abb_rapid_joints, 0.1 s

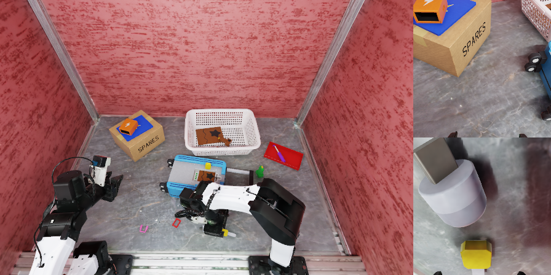R joints 61 103 62 -67 4 -14, 126 -110 39, -8 -30 -95, 97 -26 0, 48. L joints 5 31 31 -30 17 10, 247 273 204, 84 -23 -49, -26 -97 0, 39. Camera -135 -45 882, 64 -1 -77, 1 -100 1
T_ROB_R: MoveAbsJ [60.6,103.1,62.4,-66.8,4.2,-13.8], vmax, fine, tool0;
T_ROB_R: g_MoveTo 48.1;
T_ROB_L: MoveAbsJ [4.9,31.4,30.9,-29.9,17.2,9.6], vmax, fine, tool0;
T_ROB_L: g_MoveTo 39.1;

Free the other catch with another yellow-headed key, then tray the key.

T_ROB_R: MoveAbsJ [60.6,104.6,60.0,-62.8,3.7,-13.6], vmax, fine, tool0;
T_ROB_R: g_MoveTo 47.7;
T_ROB_L: MoveAbsJ [5.2,31.5,30.8,-30.0,17.4,9.8], vmax, fine, tool0;
T_ROB_L: g_MoveTo 38.6;
